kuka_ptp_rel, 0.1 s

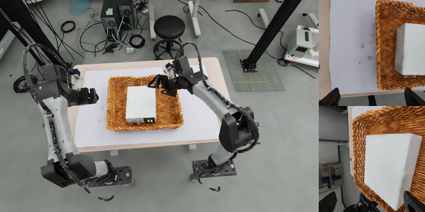R joints 23 97 81 -35 -38 40, 362 0 191, 22 75 -62, 4 -64 -77, 93. L joints 17 82 92 -79 13 12, 299 309 246, 41 -12 -91, 1 -99 13, 89. Camera -94 12 894, 46 -2 -89, -8 -100 -1

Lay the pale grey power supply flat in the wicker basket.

R: PTP_REL {A1 0.04, A2 -0.08, A3 -0.15, A4 0.32, A5 0.09, A6 0.31}
L: GRIP(90.2)
